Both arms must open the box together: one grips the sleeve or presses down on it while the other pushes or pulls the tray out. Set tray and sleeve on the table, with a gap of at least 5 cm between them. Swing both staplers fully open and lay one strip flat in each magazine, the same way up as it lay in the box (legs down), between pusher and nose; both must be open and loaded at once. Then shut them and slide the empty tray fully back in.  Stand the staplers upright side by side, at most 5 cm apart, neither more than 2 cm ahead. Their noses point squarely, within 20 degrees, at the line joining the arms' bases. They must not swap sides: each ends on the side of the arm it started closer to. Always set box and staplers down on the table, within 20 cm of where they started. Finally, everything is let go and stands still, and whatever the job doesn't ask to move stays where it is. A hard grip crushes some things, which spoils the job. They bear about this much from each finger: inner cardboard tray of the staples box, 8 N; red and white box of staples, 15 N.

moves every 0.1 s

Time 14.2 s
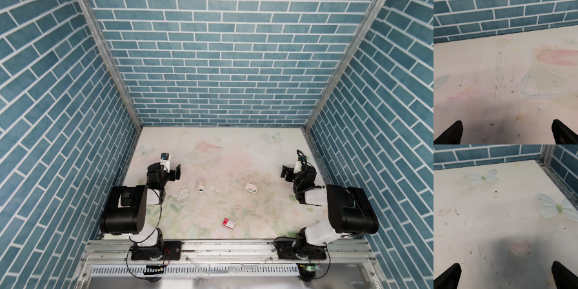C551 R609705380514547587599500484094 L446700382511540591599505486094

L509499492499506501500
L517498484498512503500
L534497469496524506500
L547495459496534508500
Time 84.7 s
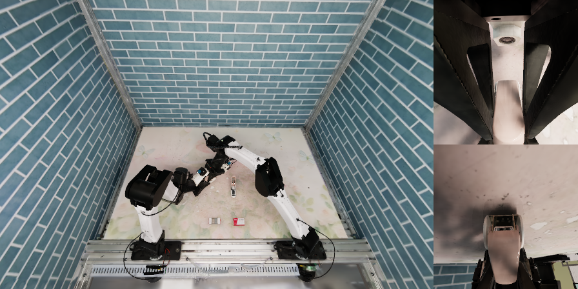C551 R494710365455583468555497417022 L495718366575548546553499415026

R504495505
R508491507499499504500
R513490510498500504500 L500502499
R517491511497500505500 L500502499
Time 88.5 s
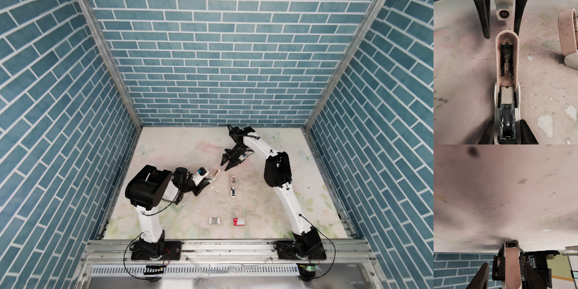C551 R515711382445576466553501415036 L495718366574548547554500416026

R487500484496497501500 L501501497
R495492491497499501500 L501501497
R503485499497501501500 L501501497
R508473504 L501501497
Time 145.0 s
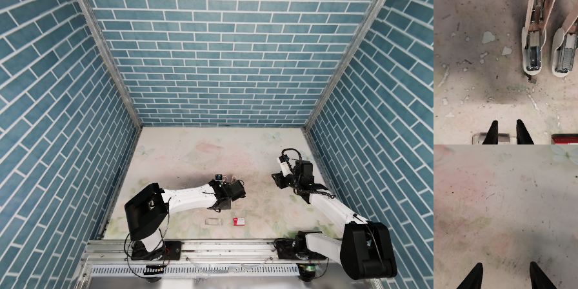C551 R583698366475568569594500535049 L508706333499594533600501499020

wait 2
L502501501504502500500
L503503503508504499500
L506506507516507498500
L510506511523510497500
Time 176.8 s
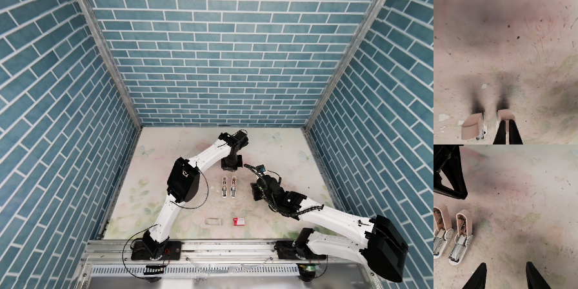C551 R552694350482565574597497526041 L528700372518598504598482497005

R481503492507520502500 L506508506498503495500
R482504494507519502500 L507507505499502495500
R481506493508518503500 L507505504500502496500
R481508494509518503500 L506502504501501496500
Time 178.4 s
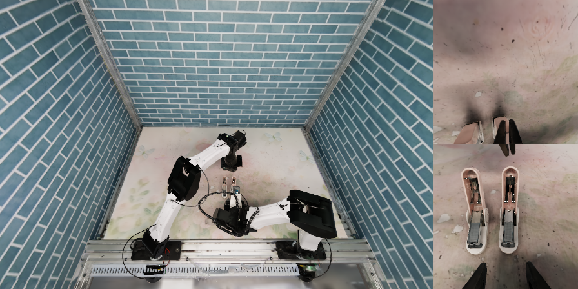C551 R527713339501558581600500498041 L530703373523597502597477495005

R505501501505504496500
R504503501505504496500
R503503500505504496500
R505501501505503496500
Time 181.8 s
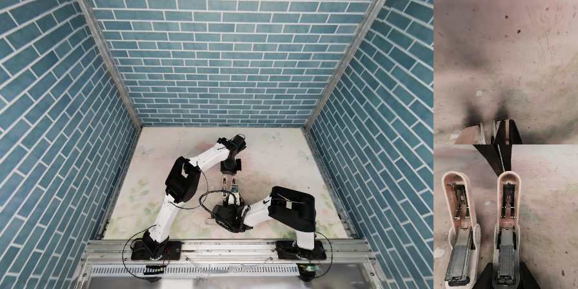C551 R528719348506548588600497495027 L529706370523597503597477494005

R500502500499500500484 L501497484
R500502500499500500484 L500497481
R500502500499500500492 L500499479
R500501500499500500492 L500500479
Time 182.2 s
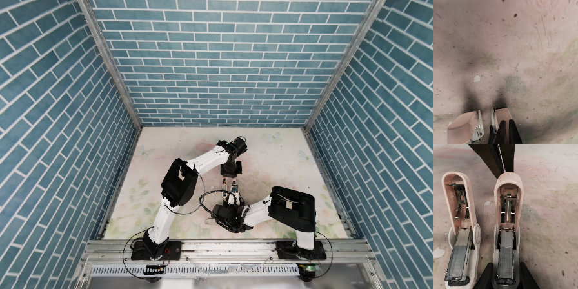C551 R528719348506548588600498495027 L529704365523597504597477494005

R500501500499500500492 L500501481
L500501483
L500500487
L500499489
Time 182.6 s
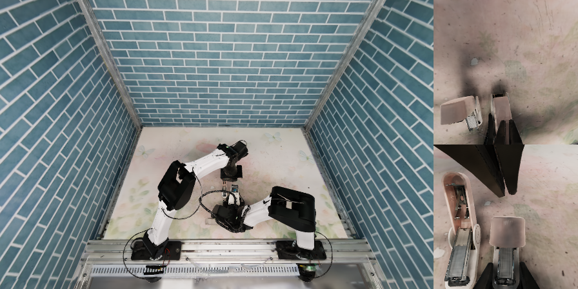C551 R528719348506548588600498494027 L529703359523597503597477494005

L500495494
L500492497
R500501499499500500514 L500492513
R500501499500500500514 L500492529
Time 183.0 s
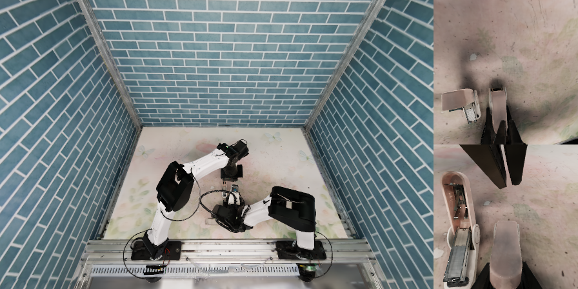C551 R528719348506548587600497494035 L530698359525597504597475494005

R500501499500499500510 L502495536
R498497493 L490512539496499503500
R498494487499499500500 L480525535493500506500
R499493486 L481526526493501506500
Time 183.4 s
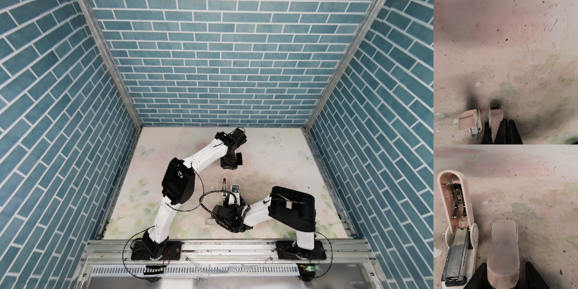C551 R528719347507548587600497494040 L529695374526596508597474496005

R492488480497499500500 L478524513494502504500
R486484478496499501500 L477523499495503503500
R483482478496499502500 L477523492495503503500
R483483485498500503500 L482513495497502501500
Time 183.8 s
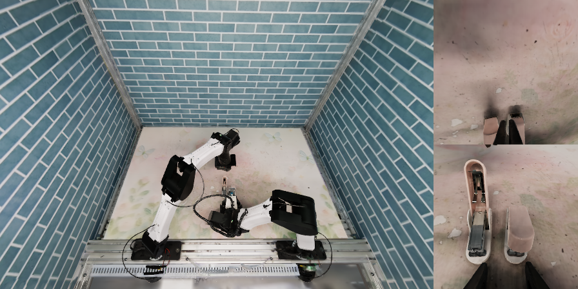C551 R524717341506552585600495496040 L521702374521598502598479497005

R486487492 L489501501
R486489496499501502500 L493497503501501497500
R487492497 L494500501
R488496497 L495503500
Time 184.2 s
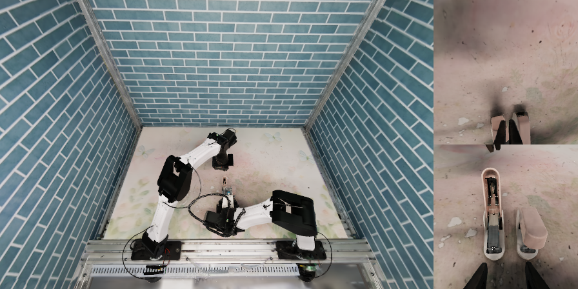C551 R520715341506553584600497495040 L519701374522597504598478497005

R490498497 L496505499
R489497497500499501500 L497504500
R487496497 L498502500
R489495497 L499501501
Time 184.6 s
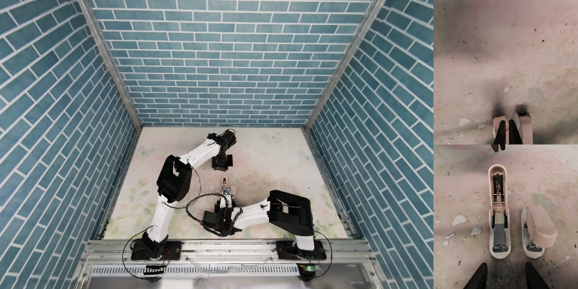C551 R518715340506554584600496495040 L518702374522598504598478497005

R491496497 L499501501
R495496497 L498502500
R495496498 L498502500
R495495498 L499502500
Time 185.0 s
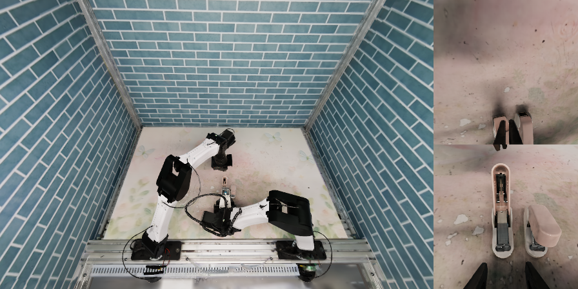C551 R517716340506554584600496496040 L518702374523597503597477497005

R495495498
R495496498
R497496499
R499497500
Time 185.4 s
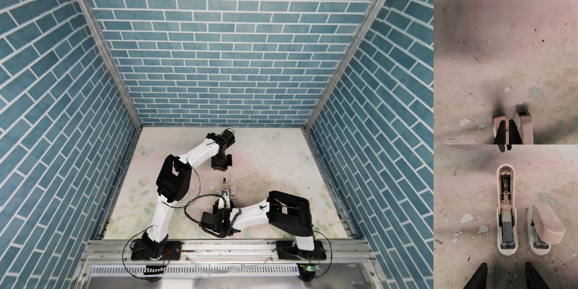C551 R516715340505554584600497496040 L518702374523597503597477496005

R500498501
R500498501
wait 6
R502502514504498500500 L500503499
R504505527508496500500 L499506498500499500500
R504509526507496499500 L499508497500498500500
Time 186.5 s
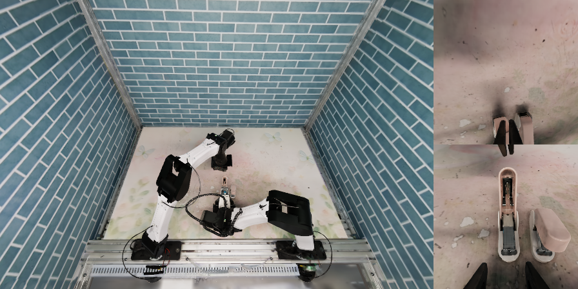C551 R517716343503552585600497498040 L518703374523597502597477496005

R502509521506497499500 L498510496
R495507512504497501500 L499506498501497499500
R496508506502497501500 L501503499502496499500
R499508505 L502498501502496499500
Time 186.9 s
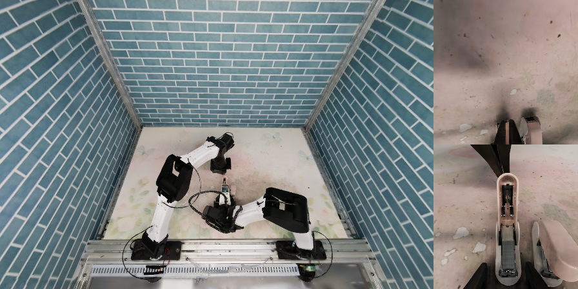C551 R516718347502549587600498499040 L517707372522598501598478498005

R501507504 L502495502503497499500
R502506503 L501494502503498499500
R503506502 L501495501502498499500
R504506502 L500495500
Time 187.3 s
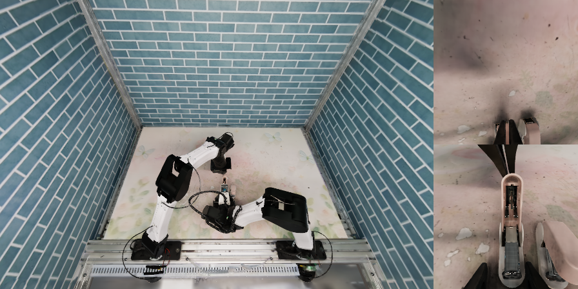C551 R515718347501548588600498500040 L517707373523597502597477499005

R504506502 L500496500
R504506502500500499492 L500497496
R503506501500500499492 L500499492
R502504500500500499484 L500499487
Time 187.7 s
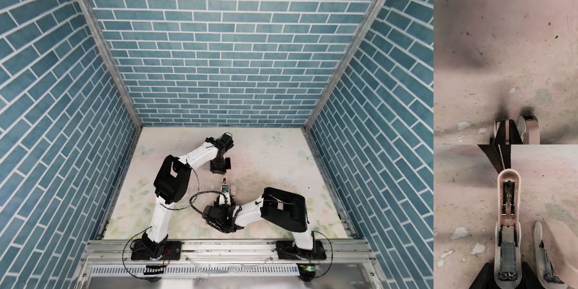C551 R516719348501548588600497500030 L516706371523597503597477500005

R500501500500500500484 L502498484
R500500500500500500484 L503496483
R500500500500500500484 L502496481
R501500500500500500492 L502497480
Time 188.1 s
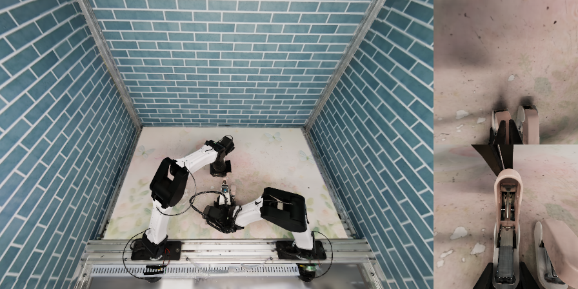C551 R516719348501548588600498500027 L516704366524597504597476500005

R501500500500500500492 L501497480
R500500500500500500492 L501498482
L501499484
L501500490
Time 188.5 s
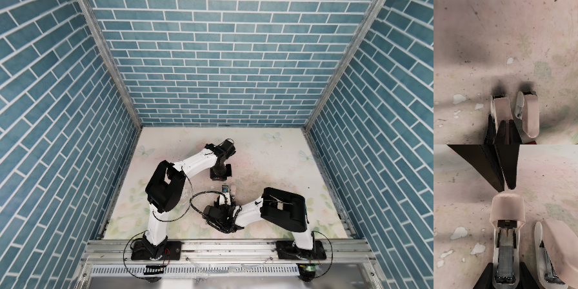C551 R516719348501548588600498500027 L517703360524597503597476500005

L501500493
L501499494
L501500495
L501498496
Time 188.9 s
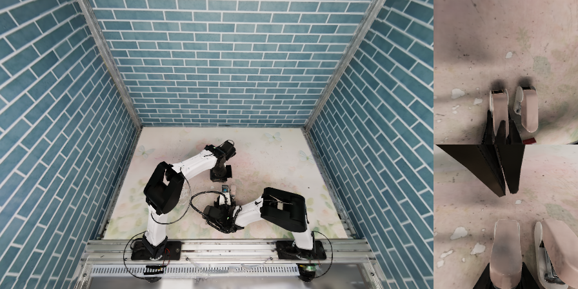C551 R516719348501548588600498500027 L517702358524597504597476500005

L501496498
L500494499
L500493499
L500494499
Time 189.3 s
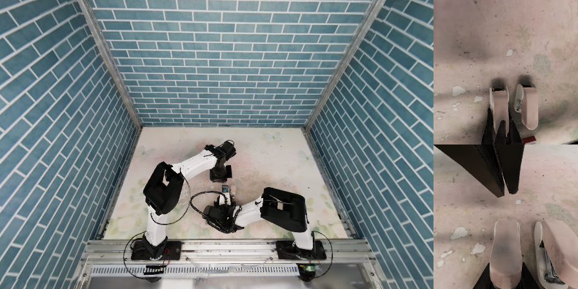C551 R516719348501548588600498500027 L516702358524597503597476501005

L501494501
L502495501
L502495501
L502495501
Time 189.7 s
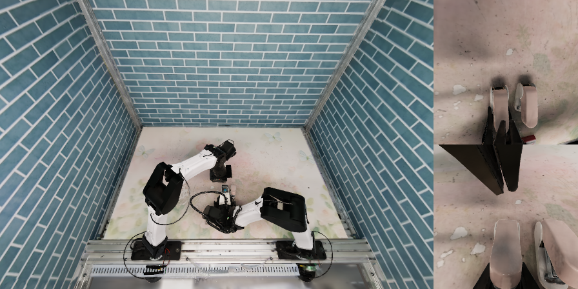C551 R516719348501548588600498500027 L516701357524597503597476501005

L502497501
hold
hold
hold
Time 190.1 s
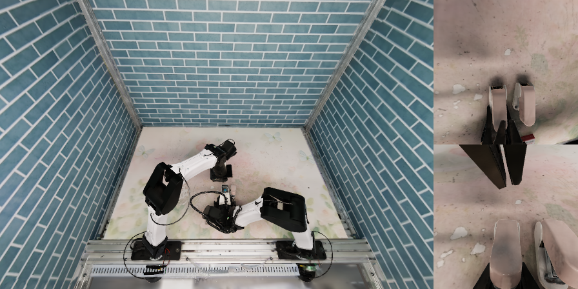C551 R516719348501548588600498500027 L517700358524597504597476500005

hold
R500500500499500500514
R500500500499500500514
R500500500499500500510
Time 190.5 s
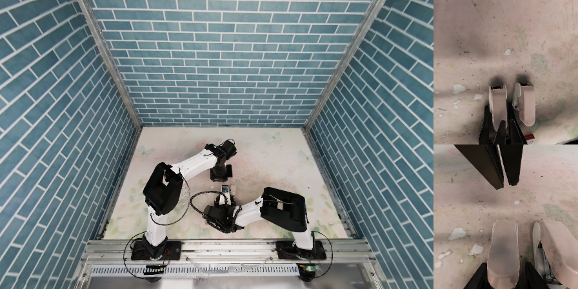C551 R517719348502548588600497500039 L517700358523597504597476500005

hold
hold
hold
R499497494
R499494489
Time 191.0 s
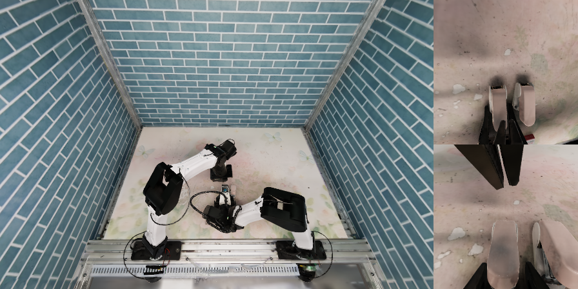C551 R517719348502548588600496499040 L517700358523597504597476500004

R499487480
R499481472
R513473462500498502500 L497500495503506498500
R528467459502498503500 L495499489506511497500
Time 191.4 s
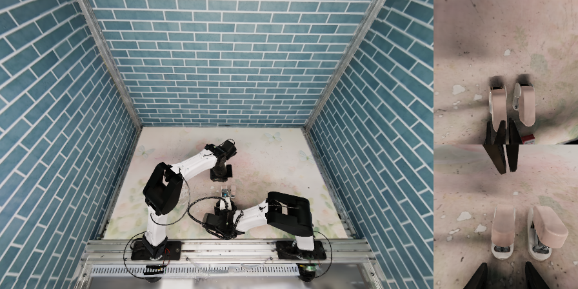C551 R518716339500550586600495503040 L517701357524597504597476499004

R533473467501487502500 L489499477512521493500
R529482477500476500500 L486497470517530490500
R518490484499467499509 L487496468521536487500
R501491486498460501509 L492496471523539485500
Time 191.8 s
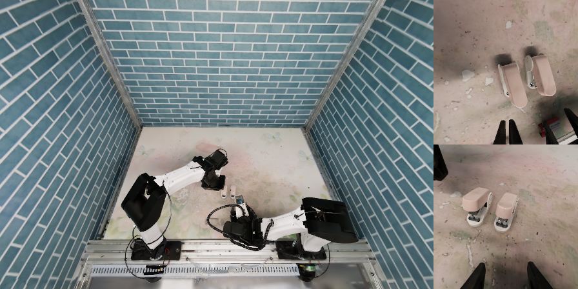C551 R532712330484554583597491525046 L509701346532594509592472472004

R491489485498457503505 L495500472524540484540
R488488483498454504500 L495503472524541484540
R487487481498452504500 L495504472525542484524
R487488479498450503500 L496503472525542483500
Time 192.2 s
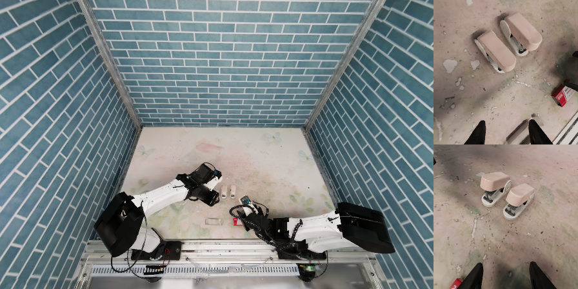C551 R537712327456560567581493559048 L504703334547587512570471435046

R489490475499449503500 L495504472525542483500
R491493471499447502500 L494505470525542483500
R494497467498446501500 L494507468525543482500
R497501464497445500500 L493508466525543482500
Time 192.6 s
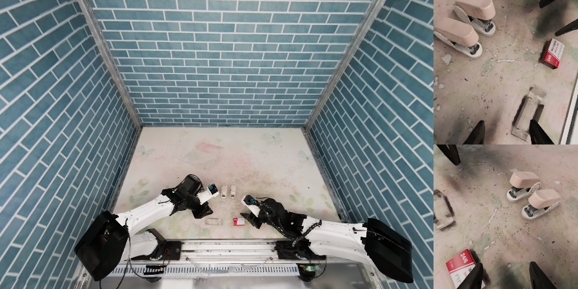C551 R539711325435563542552497585048 L498707324562578508538479410047

R497503462497448500500 L495507469523540483500
R496499463498451502500 L497506471522537484500
R491491470500459505500 L501504477518530486500
R491489477501467507500 L501503480514524488500
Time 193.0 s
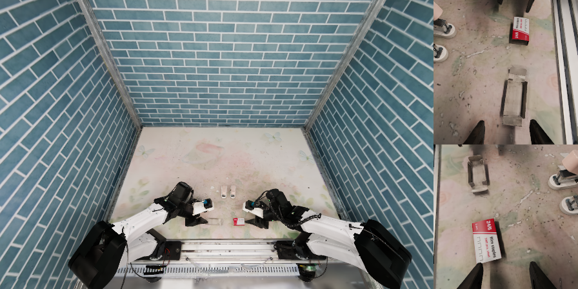C551 R541715318428568511517502598048 L495711316570571500508492401047

R492490482502477507500 L503500487510517490500
R491489488503485507500 L503498492507511492500
R491488492503490507500 L504498495504507493500
R491488496502493506500 L503499495502505495500
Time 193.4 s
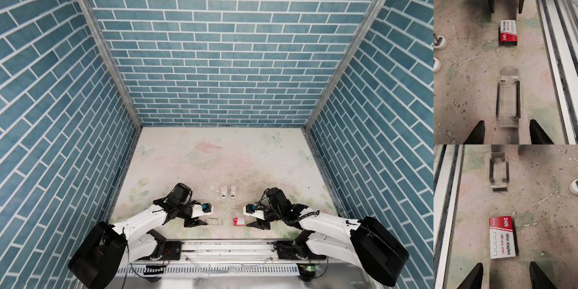C551 R541715315426567502506503600048 L495711315573568498498499400047

R492488498502494506500 L502500494501504495500
R491488499502495506500 L502500494500503496500
R493490499502496505500 L501500496500503496500
R495493500501498504500 L502498498500502497500
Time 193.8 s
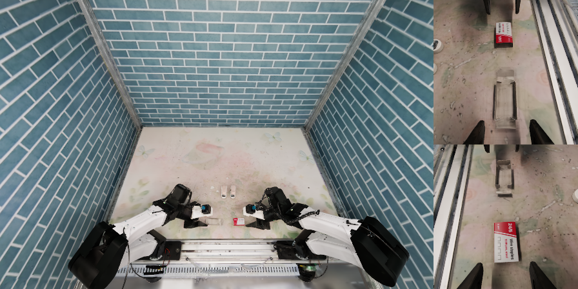C551 R540713314424565500502502600048 L496711314575566496496499400047

R496495501501499503500
R497496502
R498498503 L499502499
R499499503 L499502499
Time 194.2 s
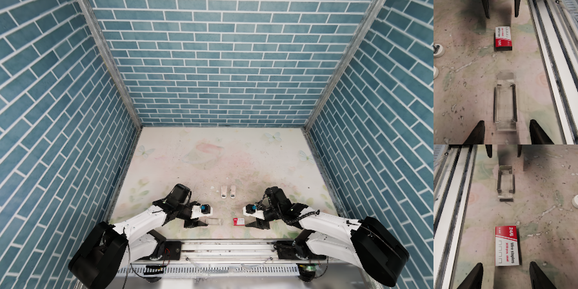C551 R539712314422563499500502600048 L496710314576565496495500400047

L499502499
hold
hold
hold
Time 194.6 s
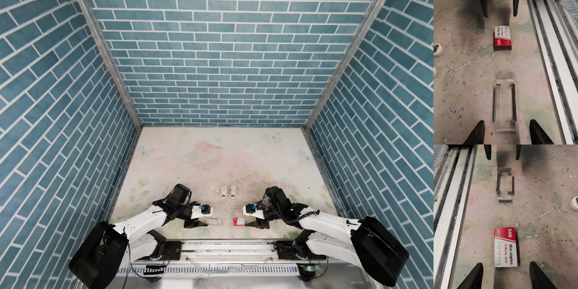C551 R539712314422563499500501600048 L496710314576565495495499400047

R498508499500500505500 L502504500499500496500
R495513499500499511500 L504507501499500492500
R496513497500499510500 L504505501500500492500
R495511497500499508500 L507501505502500489500
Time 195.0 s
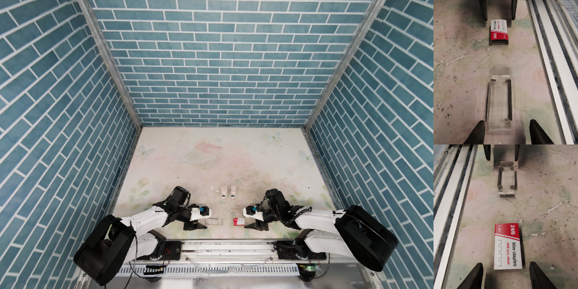C551 R539717314419559498499503600048 L496714312578562494495496400047

R491502501503500507500 L511497508503500486500
R493501501502500505500 L509498507502500488500
R497505497 L509497506502500491500
R498505496 L510495507504500493500
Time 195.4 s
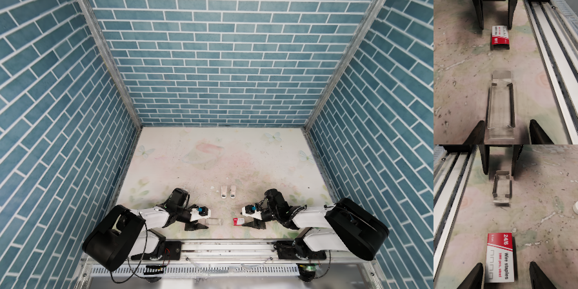C551 R536717316416555500499499600048 L497716313583555494495497400047

R500508494 L510498506503500495500
R501508494 L507500503502500497500
R502507494 L507500503
R502507494 L507500503
